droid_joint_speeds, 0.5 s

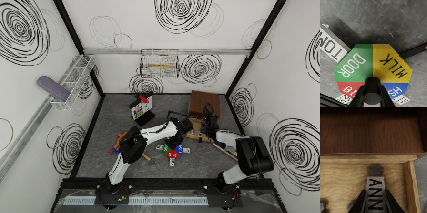R joints 8 89 39 -2 13 17, 369 -288 45, 63 -14 -76, -23 -97 -1, 26. L joints -58 121 100 -69 0 -96, 220 -37 68, 0 0 -100, 62 -78 0, 26. Camera -137 52 894, 64 -1 -77, 0 -100 1

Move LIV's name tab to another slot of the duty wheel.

[0.00, 0.00, 0.00, 0.00, 0.00, -0.01, 0.59, 0.00, 0.00, -0.01, 0.01, 0.00, 0.00, 0.79]
